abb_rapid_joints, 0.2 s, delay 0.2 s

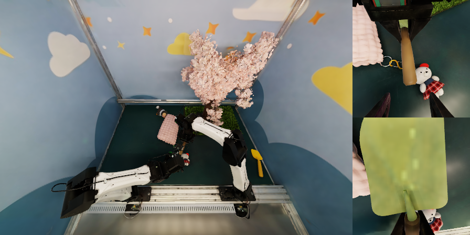R joints 43 123 106 -72 -5 65, 299 -8 92, -4 7 -100, -37 -93 -5, 18. L joints -67 70 34 -13 -27 -28, 187 45 114, 65 -37 -66, -51 -86 -1, 54. Camera -57 67 799, 64 -1 -77, 0 -100 1
T_ROB_R: MoveAbsJ [42.8,123.2,106.0,-72.0,-5.1,64.7], vmax, fine, tool0;
T_ROB_R: g_MoveTo 18.0;
T_ROB_L: MoveAbsJ [-67.4,70.5,34.4,-12.6,-26.8,-28.0], vmax, fine, tool0;
T_ROB_L: g_MoveTo 53.5;

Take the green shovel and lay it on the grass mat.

T_ROB_R: MoveAbsJ [42.3,125.8,109.7,-76.3,-5.4,70.2], vmax, fine, tool0;
T_ROB_R: g_MoveTo 0.0;
T_ROB_L: MoveAbsJ [-67.7,70.7,35.8,-14.2,-28.3,-29.2], vmax, fine, tool0;
T_ROB_L: g_MoveTo 52.4;
